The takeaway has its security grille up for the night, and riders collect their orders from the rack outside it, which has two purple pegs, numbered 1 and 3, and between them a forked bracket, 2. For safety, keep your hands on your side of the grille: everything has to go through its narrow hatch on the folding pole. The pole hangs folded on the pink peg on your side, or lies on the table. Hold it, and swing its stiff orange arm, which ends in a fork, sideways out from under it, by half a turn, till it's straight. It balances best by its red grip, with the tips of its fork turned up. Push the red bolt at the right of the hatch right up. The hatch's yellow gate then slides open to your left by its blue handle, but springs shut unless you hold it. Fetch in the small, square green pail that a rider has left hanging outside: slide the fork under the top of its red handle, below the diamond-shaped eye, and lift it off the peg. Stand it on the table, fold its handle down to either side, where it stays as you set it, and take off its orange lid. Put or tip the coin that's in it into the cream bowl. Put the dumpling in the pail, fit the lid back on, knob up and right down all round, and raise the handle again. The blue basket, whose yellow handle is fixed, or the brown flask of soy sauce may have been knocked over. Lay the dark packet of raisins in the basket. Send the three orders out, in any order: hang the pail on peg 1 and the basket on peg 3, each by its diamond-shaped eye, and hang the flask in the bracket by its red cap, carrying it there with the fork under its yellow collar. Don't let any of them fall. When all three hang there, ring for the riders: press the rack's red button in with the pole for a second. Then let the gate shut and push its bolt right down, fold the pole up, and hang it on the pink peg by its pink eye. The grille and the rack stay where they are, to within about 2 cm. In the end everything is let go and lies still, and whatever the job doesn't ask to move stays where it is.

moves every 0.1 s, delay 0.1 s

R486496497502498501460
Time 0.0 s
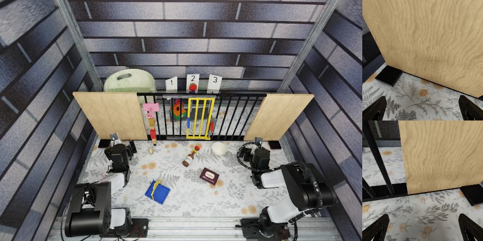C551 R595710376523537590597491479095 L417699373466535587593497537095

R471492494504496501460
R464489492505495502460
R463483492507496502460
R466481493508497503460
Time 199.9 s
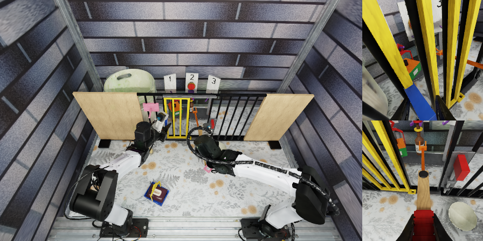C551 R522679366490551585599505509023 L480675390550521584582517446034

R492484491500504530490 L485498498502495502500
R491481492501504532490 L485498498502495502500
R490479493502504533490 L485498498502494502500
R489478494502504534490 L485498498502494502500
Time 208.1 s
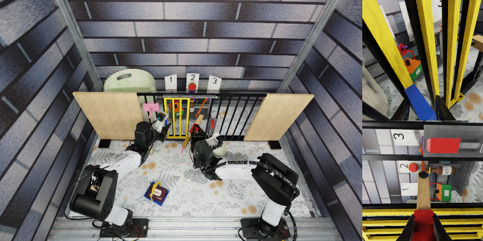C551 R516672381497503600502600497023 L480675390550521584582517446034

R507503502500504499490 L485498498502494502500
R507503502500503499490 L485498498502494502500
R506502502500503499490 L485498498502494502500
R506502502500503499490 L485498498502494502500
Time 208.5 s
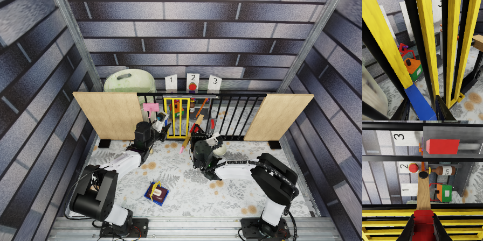C551 R516672381497503600502600497023 L480675390550521584582517446034

R506502501500503499490 L485498498502494502500
R506502501 L485498498502494502500
R506501501 L485498498502495502500
R506501501 L485498498502494502500
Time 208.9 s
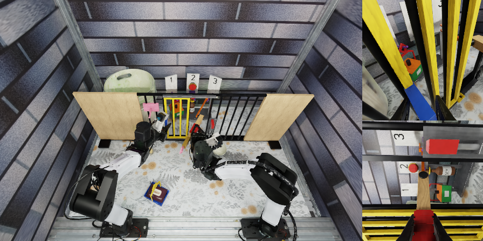C551 R516672381497502600503600498023 L480675390550521584582517446034

R506501501 L485498498502494502500
R505501500 L485498498502494502500
R504501500 L485498498502494502500
R503501499 L485498498502494502500
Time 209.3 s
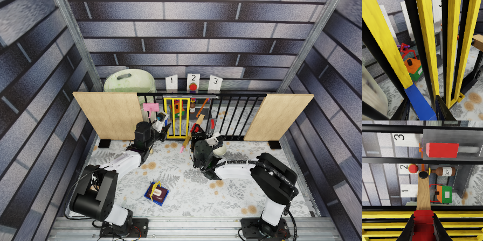C551 R516672382498502600503600498023 L480675390550521584582517446034

R503501499 L485498498502494502500
R503501499 L485498498502494502500
R504501502499503500490 L485498498502494502500
R505501504499504500490 L485498498502495502500
R505501506500505500490 L485498498502494502500
R505501508500506500490 L485498498502494502500
R506500510500506500490 L485498498502494502500
R506498509500506500490 L485498498502495502500
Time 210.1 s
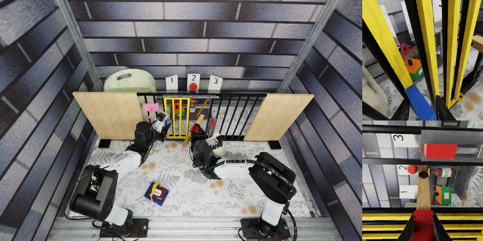C551 R517673383500503600503600497023 L480675390550521584582517446034

R506497507500506501490 L485498498502494502500
R505496505500505501490 L485498498502494502500
R505496504500504501490 L485498498502494502500
R505496503500504501490 L485498498502495502500
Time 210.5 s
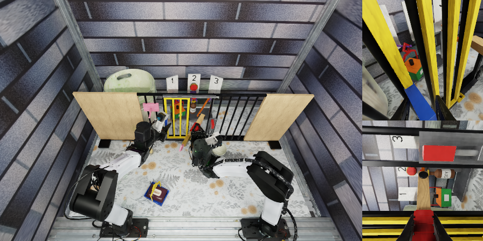C551 R517674384502503600504600497023 L480675390550521584582517446034

R504496503500504501490 L485498498502494502500
R505496503500504501490 L485498498502494502500
R505496503500504501490 L485498498502494502500
R504496503500504501490 L485498498502495502500
R504496503500504501490 L485498498502494502500
R504496503500504501490 L485498498502494502500
R505496503500504501490 L485498498502494502500
R504496503500503501490 L485498498502494502500
R504496502500503501490 L485498498502494502500
R505496502500503501490 L485498498502494502500
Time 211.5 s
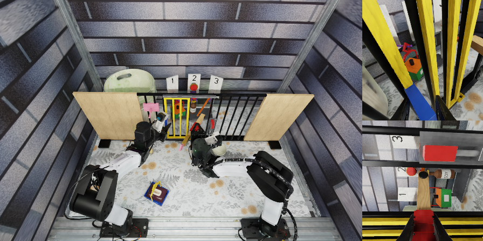C551 R517674385502503600504600497023 L480675390550521584582517446034

R504497501501503501490 L485498498502494502500
R504497500501503501490 L485498498502494502500
R503497499 L485498498502495502500
R502497499 L485498498502494502500
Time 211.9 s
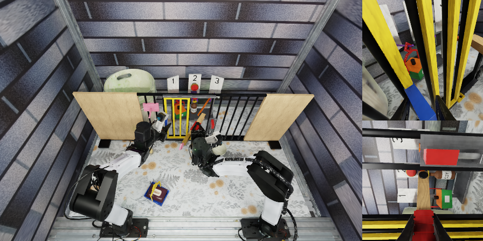C551 R518673385504503600504600496023 L480675390550521584582517446034

R502497499 L485498498502494502500
R502498499 L485498498502495502500
R502498499 L485498498502494502500
R501498499501503501490 L485498498502494502500
R501498499501504501490 L485498498502494502500
R500498499501505501490 L485498498502494502500
R500498498501506501490 L485498498502495502500
R501498498500505501490 L485498498502494502500
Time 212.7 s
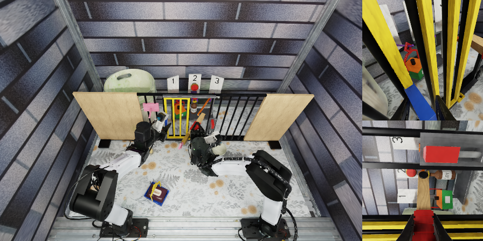C551 R517674386505503600504600497023 L480675390550521584582517446034

R502498497500505501490 L485498498502494502500
R503498497500504500490 L485498498502494502500
R504498497500504500490 L485498498502494502500
R503498496500503499490 L485498498502494502500
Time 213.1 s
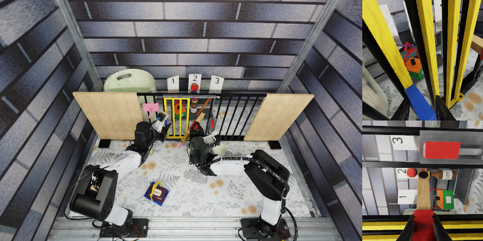C551 R516673386507503600502600497023 L480675390550521584582517446034

R503498496500503499490 L485498498502494502500
R503499496500503499490 L485498498502494502500
R503499496500503499490 L485498498502494502500
R503499496 L485498498502494502500
R503498496500503499490 L485498498502494502500
R503499497500503499490 L485498498502494502500
R503499496500503499490 L485498498502494502500
R498498498500498499490 L485498498502494502500
R492497499500492499490 L485498498502495502500
R492495498500491500490 L485498498502495502500
R492494497500489500490 L485498498502494502500
R491496486500487498490 L485498498502494502500
R488498475499485497490 L485498498502494502500
R485503464496484492490 L485498498502494502500
